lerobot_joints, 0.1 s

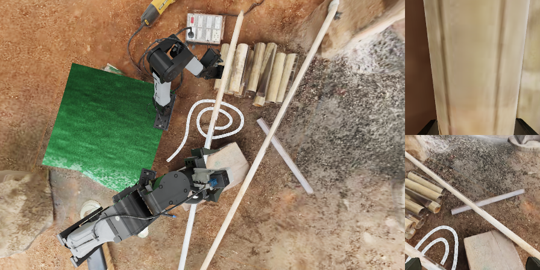R joints 47 86 110 -55 16 10, 310 42 514, 76 41 -50, 47 -88 -1, 92. L joints 55 110 40 16 16 -44, 259 514 65, 55 30 -78, 82 -3 57, 69. Camera 244 98 957, -1 5 -100, 97 24 0
{"right_j1.pos": 46.9, "right_j2.pos": 86.4, "right_j3.pos": 110.3, "right_j4.pos": -55.2, "right_j5.pos": 16.1, "right_j6.pos": 9.9, "right_grip.pos": 100, "left_j1.pos": 55.5, "left_j2.pos": 110.5, "left_j3.pos": 39.9, "left_j4.pos": 16.4, "left_j5.pos": 16.4, "left_j6.pos": -43.8, "left_grip.pos": 74}

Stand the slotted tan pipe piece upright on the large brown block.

{"right_j1.pos": 46.9, "right_j2.pos": 86.4, "right_j3.pos": 110.3, "right_j4.pos": -55.2, "right_j5.pos": 16.1, "right_j6.pos": 9.9, "right_grip.pos": 100, "left_j1.pos": 55.5, "left_j2.pos": 110.6, "left_j3.pos": 40.2, "left_j4.pos": 16.3, "left_j5.pos": 16.5, "left_j6.pos": -43.8, "left_grip.pos": 69}
